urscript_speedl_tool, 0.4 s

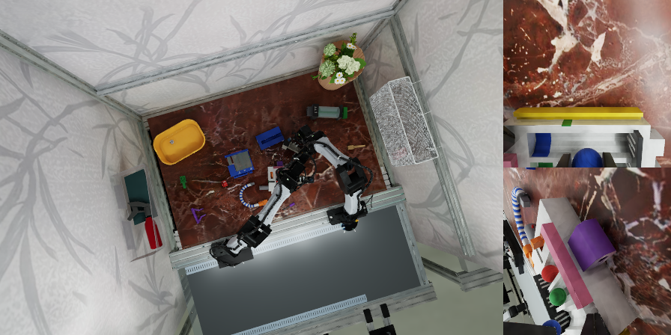R 197 1339 75, -56 63 -54, 46 78 43, 0. L 193 1317 2, 26 97 1, 4 0 -100, 20. Camera 1378, 0 100 5, 100 0 0

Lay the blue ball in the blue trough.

speedl(in_tool([0.000, 0.000, 0.000, 0.00, 0.00, 0.00]), a=5) # right
rq_move(255) # right
speedl(in_tool([-0.004, -0.001, 0.022, 0.00, 0.00, 0.00]), a=5) # left
rq_move(213) # left
